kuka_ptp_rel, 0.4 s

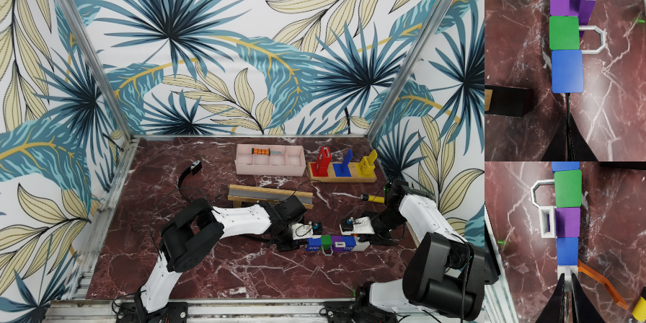R joints -22 80 52 -65 -11 -110, 204 -348 77, -1 20 -98, 100 -2 -1, 8. L joints -60 120 82 -25 14 27, 206 -136 31, -2 -50 -87, -100 1 1, 3. Camera -116 55 865, 63 -1 -77, -1 -100 1

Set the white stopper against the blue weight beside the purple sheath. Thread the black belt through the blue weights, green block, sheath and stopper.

R: PTP_REL {A1 -0.03, A2 0.00, A3 0.00, A4 -0.08, A5 -0.09, A6 0.00}
R: GRIP(0.0)
L: PTP_REL {A1 -0.02, A2 0.09, A3 -0.21, A4 -0.38, A5 -0.16, A6 -0.16}
L: GRIP(41.7)
